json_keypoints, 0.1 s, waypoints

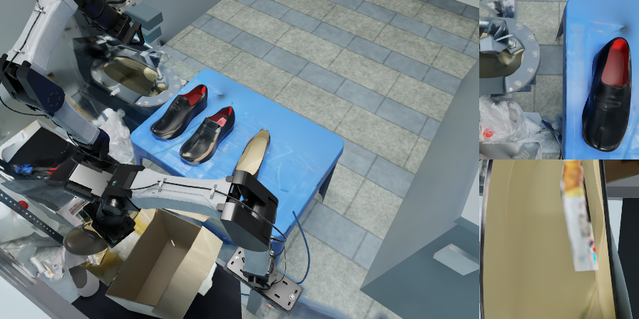R -171 51 174, -35 32 -88, -11 -95 -30, 64. L 274 353 318, 49 -1 -87, 1 -100 2, 92. Camera -226 -368 943, 45 29 -84, 57 -82 2
{"right": {"points": [-128.7, 12.7, 279.4, -166.4, 90.6, 186.4, -175.2, 11.4, 161.2]}, "left": {"points": [215.5, 354.4, 422.6, 274.8, 296.8, 319.1, 274.1, 409.0, 317.1]}}

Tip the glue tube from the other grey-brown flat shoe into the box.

{"right": {"points": [-131.5, 15.1, 283.1, -177.0, 74.0, 186.5, -181.4, 33.3, 173.3]}, "left": {"points": [215.5, 354.4, 422.7, 275.0, 296.9, 319.3, 274.3, 409.0, 317.3]}}
